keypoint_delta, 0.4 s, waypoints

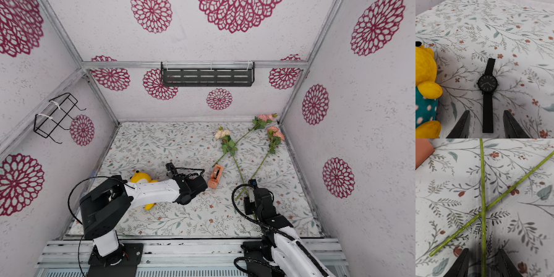R 198 779 275, -11 74 66, 99 1 16, 33. L -171 727 355, -44 55 71, 86 1 52, 38. Camera 797, 0 77 64, 100 0 0

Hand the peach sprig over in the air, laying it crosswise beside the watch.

R500500500534500505468500495 L500500500504500502496500498
